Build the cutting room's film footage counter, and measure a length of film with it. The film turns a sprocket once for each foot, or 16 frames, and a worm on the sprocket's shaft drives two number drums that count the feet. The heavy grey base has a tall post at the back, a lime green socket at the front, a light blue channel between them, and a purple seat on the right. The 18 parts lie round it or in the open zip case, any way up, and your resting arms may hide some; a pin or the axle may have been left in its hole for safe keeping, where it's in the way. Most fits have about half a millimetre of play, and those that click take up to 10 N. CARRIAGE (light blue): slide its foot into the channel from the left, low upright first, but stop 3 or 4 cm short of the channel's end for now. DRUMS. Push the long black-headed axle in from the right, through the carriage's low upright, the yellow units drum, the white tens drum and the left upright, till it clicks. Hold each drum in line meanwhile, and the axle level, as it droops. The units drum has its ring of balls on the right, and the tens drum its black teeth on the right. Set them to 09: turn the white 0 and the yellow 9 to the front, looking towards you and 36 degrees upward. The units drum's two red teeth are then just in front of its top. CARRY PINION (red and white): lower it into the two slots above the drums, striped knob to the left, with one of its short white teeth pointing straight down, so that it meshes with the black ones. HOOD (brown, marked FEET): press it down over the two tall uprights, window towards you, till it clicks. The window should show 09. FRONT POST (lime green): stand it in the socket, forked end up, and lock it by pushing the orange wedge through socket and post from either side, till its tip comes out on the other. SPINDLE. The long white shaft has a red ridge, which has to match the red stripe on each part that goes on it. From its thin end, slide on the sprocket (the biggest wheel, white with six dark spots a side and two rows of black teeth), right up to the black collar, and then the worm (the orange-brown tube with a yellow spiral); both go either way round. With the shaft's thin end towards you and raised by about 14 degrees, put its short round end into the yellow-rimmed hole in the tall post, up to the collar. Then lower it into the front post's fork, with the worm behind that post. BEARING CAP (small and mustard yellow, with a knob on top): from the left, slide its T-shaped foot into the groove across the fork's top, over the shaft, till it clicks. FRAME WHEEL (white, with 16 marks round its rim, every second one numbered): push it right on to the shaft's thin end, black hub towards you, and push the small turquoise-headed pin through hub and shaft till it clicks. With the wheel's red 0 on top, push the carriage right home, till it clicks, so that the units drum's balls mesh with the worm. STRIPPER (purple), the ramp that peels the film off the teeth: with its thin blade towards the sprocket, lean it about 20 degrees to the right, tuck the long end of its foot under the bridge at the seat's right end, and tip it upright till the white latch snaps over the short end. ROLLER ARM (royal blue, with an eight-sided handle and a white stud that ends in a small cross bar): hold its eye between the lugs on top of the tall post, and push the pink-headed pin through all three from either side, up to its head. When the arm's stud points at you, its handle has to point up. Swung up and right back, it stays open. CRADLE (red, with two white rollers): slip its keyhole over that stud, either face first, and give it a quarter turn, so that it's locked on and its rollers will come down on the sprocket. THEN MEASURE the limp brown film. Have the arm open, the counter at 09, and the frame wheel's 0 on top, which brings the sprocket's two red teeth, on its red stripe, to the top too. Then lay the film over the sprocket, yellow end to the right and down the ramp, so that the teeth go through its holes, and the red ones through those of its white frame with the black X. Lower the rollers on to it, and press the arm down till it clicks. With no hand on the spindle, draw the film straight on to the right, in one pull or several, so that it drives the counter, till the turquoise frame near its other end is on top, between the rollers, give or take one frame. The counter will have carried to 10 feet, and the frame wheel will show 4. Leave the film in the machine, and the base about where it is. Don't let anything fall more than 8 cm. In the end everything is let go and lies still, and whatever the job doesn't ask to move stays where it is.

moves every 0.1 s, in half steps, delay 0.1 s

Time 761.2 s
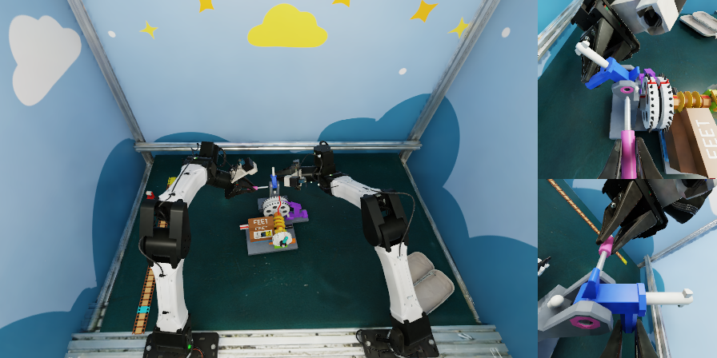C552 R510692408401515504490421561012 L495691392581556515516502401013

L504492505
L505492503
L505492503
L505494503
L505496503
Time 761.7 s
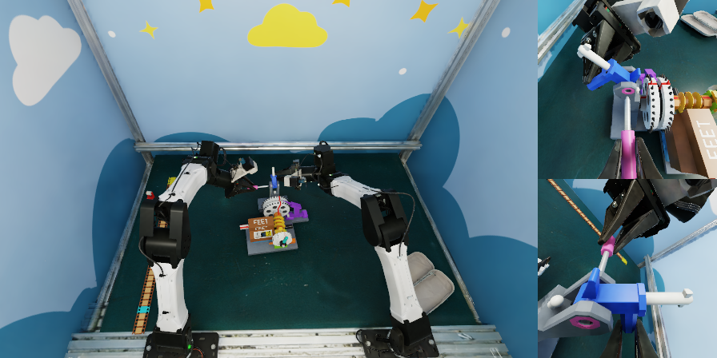C552 R510692408401515504490421561012 L496690393581556515516503401013

hold
L500504500
L500506500
L500508500
L500506500
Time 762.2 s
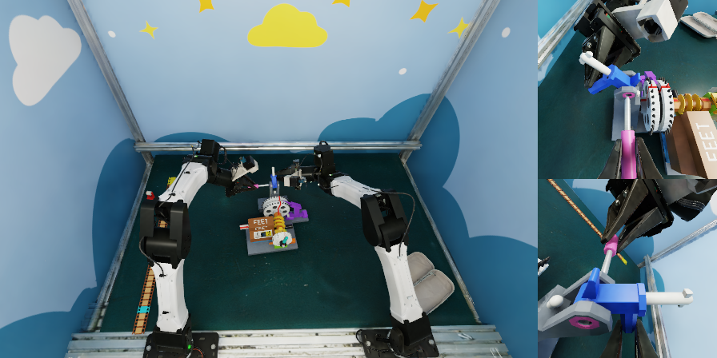C552 R510692408401515504490421561012 L496689393581556515516504401013

L500506500
L500506500
L500506500
L500506500
L500510500
L500512500502502501500
L500512500
L500512500
L500512500
L500512500
L500512500
L500512500
L500508497
L501504498
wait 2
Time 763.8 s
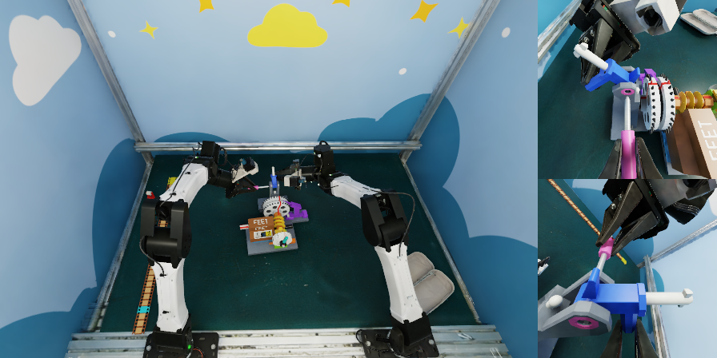C552 R510692408401515504490421561012 L496691393581557515515504401013

hold
L502498501
L503498502
L510498502
L512498504500498500500
L517498504
L519498504
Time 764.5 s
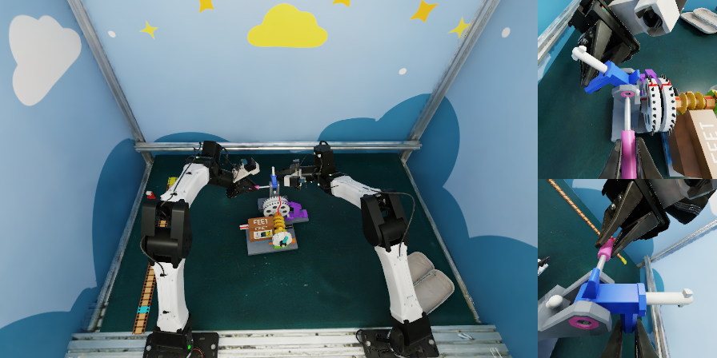C552 R510692408401515504490421561012 L497691393581557515515505401013

L525496503
L529496501
L530494499
L528492498
L528490498501504496500
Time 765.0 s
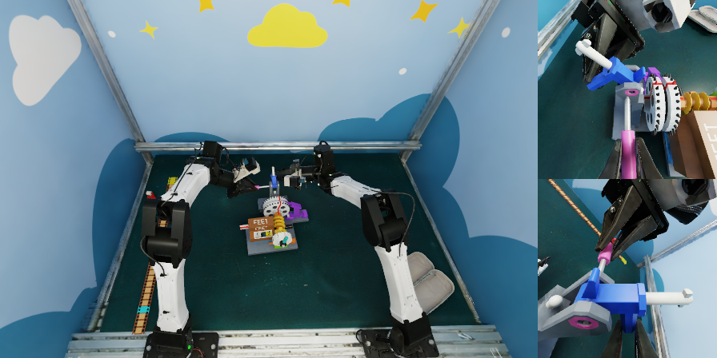C552 R510692408401515504490421561012 L497692394579559516518503402013

L530490496502506494500
L530490496502506494500
L530490496502506494500
L528490498502506494500
L527490497503506495500
L527488497503506495500
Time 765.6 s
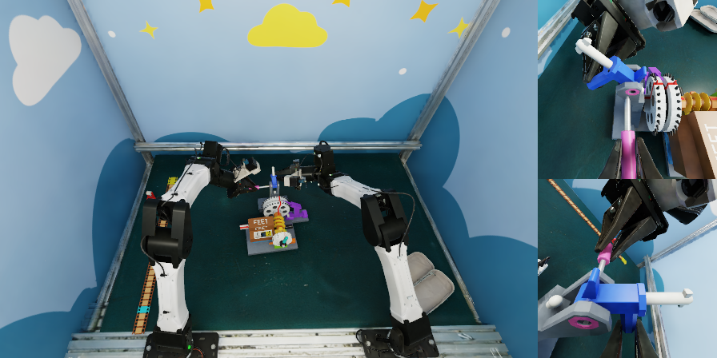C552 R510692408401515504490421561012 L497692394579559517518503402013

L527488497503506495500
L527488497502506494500
L527488497503506492500
L527486497503506492500
L527486497503506492500
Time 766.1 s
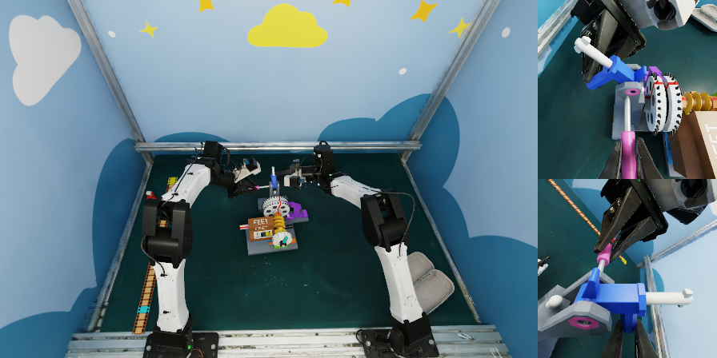C552 R510692408401515504490421561012 L497692394579560517519503402013

L514490500503504495500
L506494502502502497500
L504494501
L497496500501500498500
L493498500
L490498500
L488496499
L487494498
L486490495501502496500
L485486494501504496500
L485484494501504496500
L483482496499504494500
L483482496499502494500
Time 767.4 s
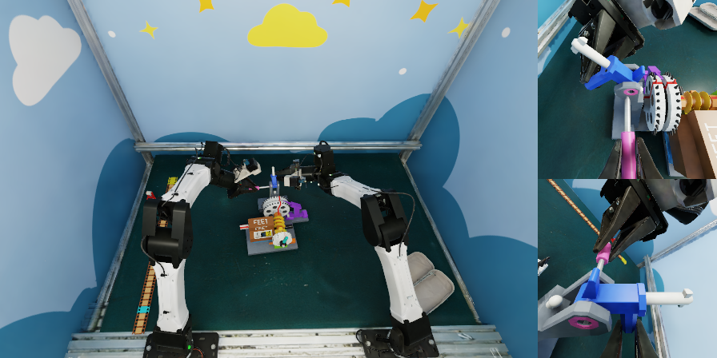C552 R510692408401515504490421561012 L497692393579560516517504402013

L484482498499502494500
L483484500499500494500
L483484500497500493500
L483484500497500493500
L487486498499500494500
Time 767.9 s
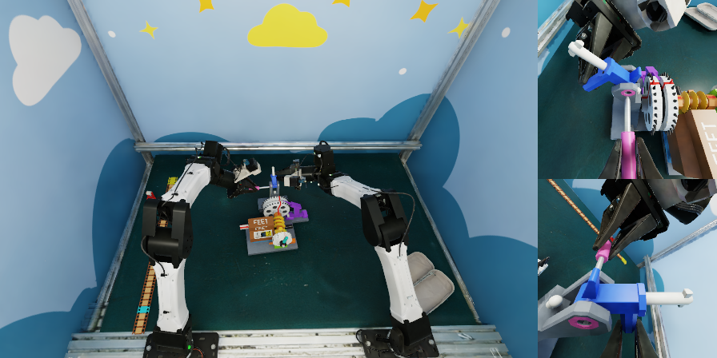C552 R510692408401515504490421561012 L497691393580559515515503401013

L487492501
L487498501
L492500501
L494500501
hold
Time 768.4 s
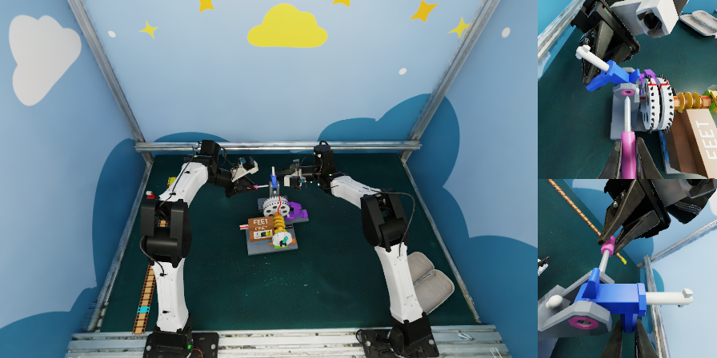C552 R510692408401515504490421561012 L496690393581557514516502401013

hold
L504500501499500504500
L510500500498500506500
L509500501500500507500
L506506502498500506500
L506510499498500506500
L506510499
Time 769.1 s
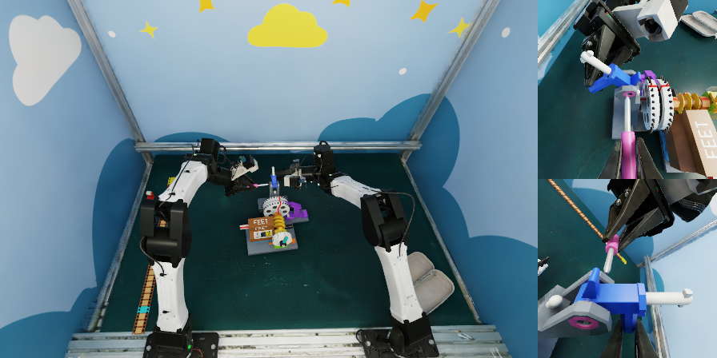C552 R510692408401515504490421561012 L496688393581557514516503401013

L506512499
L506512499
L507512500
L504508501
L502506501
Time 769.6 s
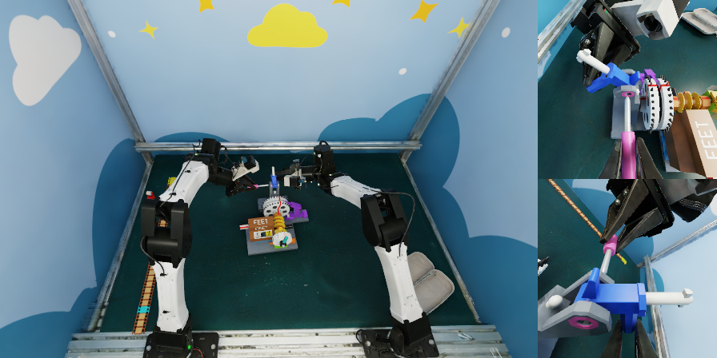C552 R510692408401515504490421561012 L496690393580559514515503401013

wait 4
L506500502
L512500504
L517500504
L521500505
L515500506
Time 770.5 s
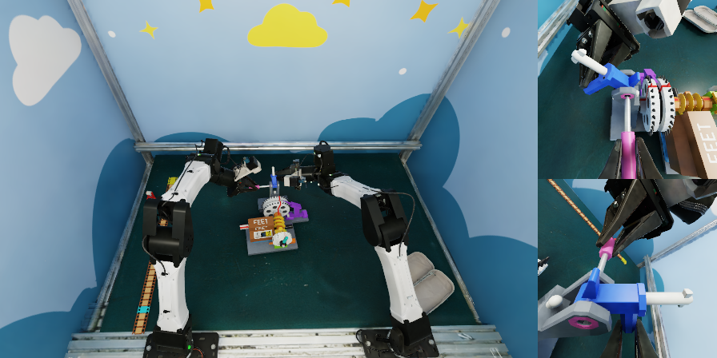C552 R510692408401515504490421561012 L498690393579560513515502401013

L518500505
L519502504
L517502504
L512502504
L512502504
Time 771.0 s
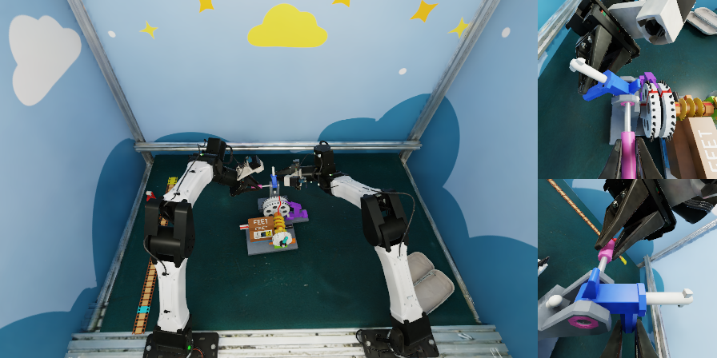C552 R510692408401515504490421561012 L499690393579560514515502401013

L512502504
L512502504
L510502502
L508502503
L503502502
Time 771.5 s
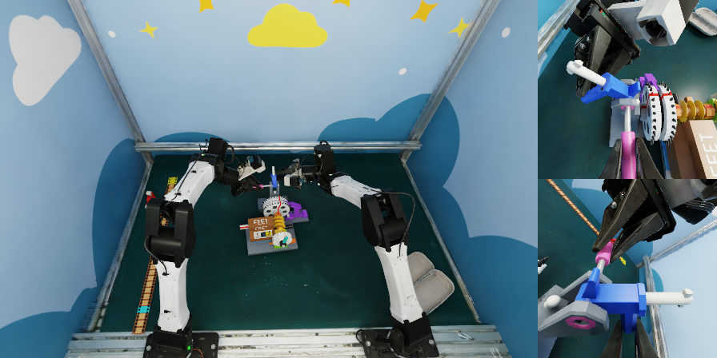C552 R510691408401515504491421560012 L500690393579560514516502401013

hold
hold
hold
L493502500
L493502500
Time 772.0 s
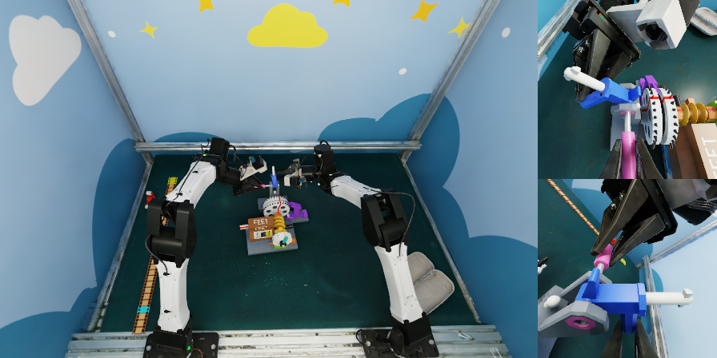C552 R510691408401515504491421560012 L502690393579559514515503401013

L493502500
L493502500
L496504499
L497502498
L502502501
L508502503500498500500
L509502504
L514502505
L517502504
L521502505
L521502505
L520502507506502502500
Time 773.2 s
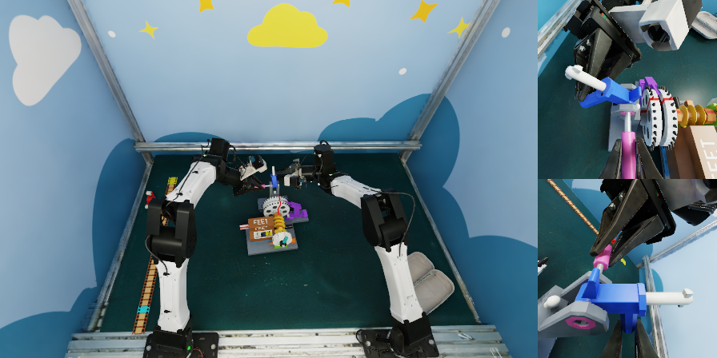C552 R510691408401514504491421560012 L502690393580559514517500401013

L518502505506502502500
L518500505506502502500
L518500505506502502500
L518502505506502502500
L515502506506502502500
L511502505
L505502503
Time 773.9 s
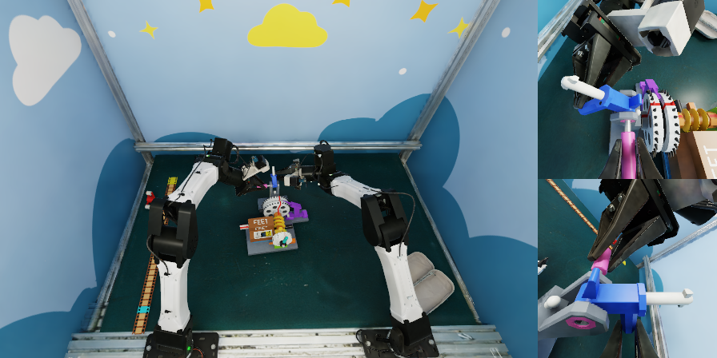C552 R510691408401514504491421561012 L505690394580559514515503401013

hold
L496502502
L496502502
L496502502
L496502502
L496502502
L496502502
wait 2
L502500501
L508500503
L510500502500500503500
L516500502502502501500
L513500502
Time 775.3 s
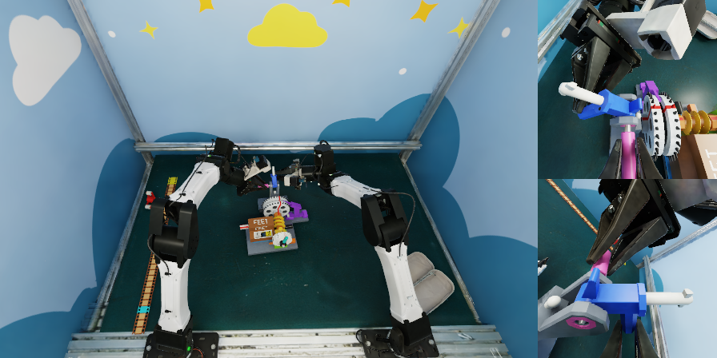C552 R510691408401515504491421561012 L505690394580559514515503401013

L512500501
L512500501
L510500502
L510500502
L509500501
L509500501
L509500501
L509500501
L509500501
L509500501
L509500501
L509500501
L510498500
L510498500
L510498500
L510498500
L510498500
L510498500
L510498500
L510498500
L510498500
L510498500
L510498500
L510498500
L509498501
L507498500
L507498500
L507498500
L507498500
L507498500
L507498500
L507498500
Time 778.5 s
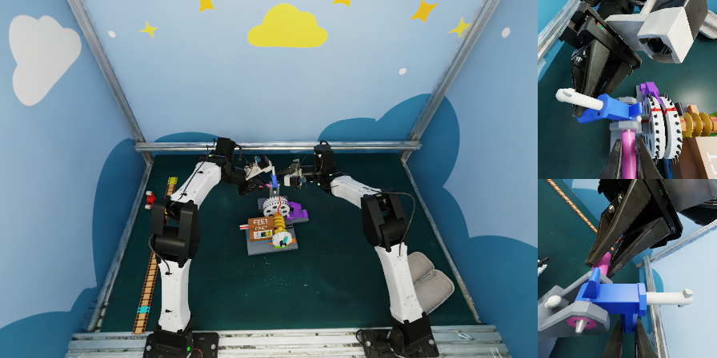C552 R510691408401515504491421561012 L506690394579559514515504401013

L506498499
L504498501
L504498501
L504498501
L503498500
L504498501
L504498501
L503498500
L504498501
L503498500
L506496502501502498490
R499502502 L508496503504502498490
L508496503
L508496503507500500490
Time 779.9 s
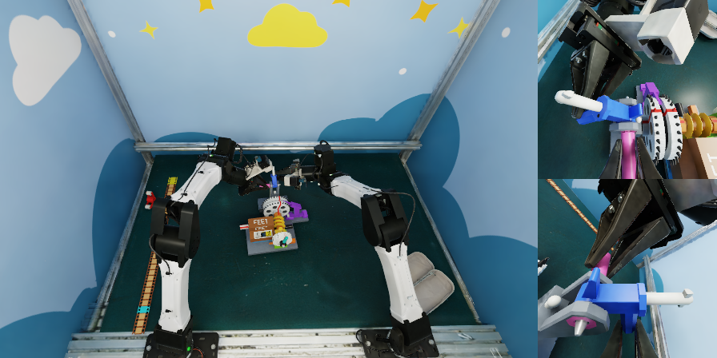C552 R510691408401515504491421561012 L506690394579559514515504401012

L508496503508500499490
L508494503510500500490
L509494504510500500490
L509494504510500500490
L509494501510500500490
L510496500510500500490
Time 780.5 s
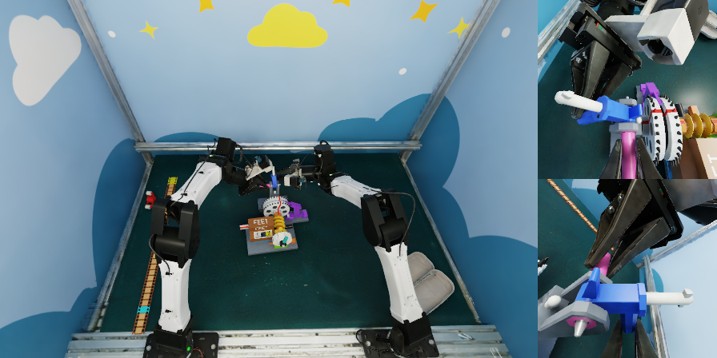C552 R510691408401515504491421561012 L506690394579559515515504401012

L510496500510500500490
L510496500507500500490
L507496500
L507496500503500500490
L507496500
L506496502500500500490
L506496502
L506496502498502499490
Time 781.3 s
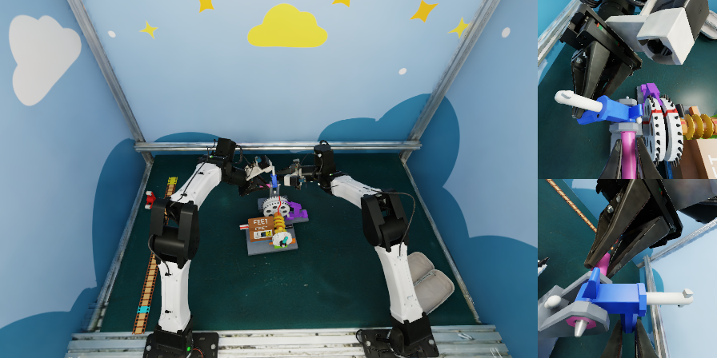C552 R510691408401515504490421561012 L506690394579559515516504401012

L507496500497502498490
L507496500
L506494502497502498490
L508494503
L507494505
